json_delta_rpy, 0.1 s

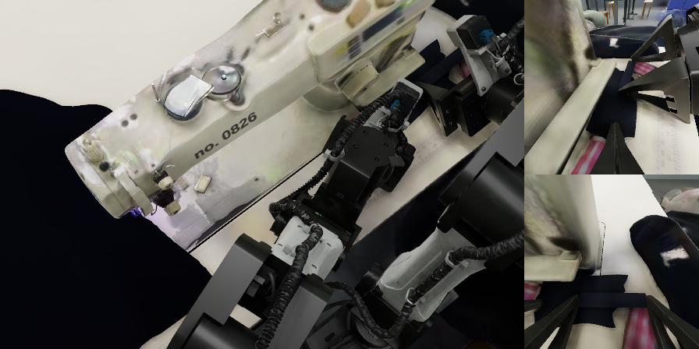R 194 -450 26, 82 0 -57, 1 -100 0, 86. L 192 -348 17, 33 -81 -48, -93 -35 -5, 0. Camera 29 -13 1005, 20 -15 -97, -61 -79 0

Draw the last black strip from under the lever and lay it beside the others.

{"right": {"position": {"x": 0.1, "y": 0.3, "z": -0.5}, "grip": 0.78}, "left": {"position": {"x": 0.0, "y": 0.9, "z": -2.1}, "rotation": {"roll": 0.9, "pitch": 0.0, "yaw": -0.1}}}
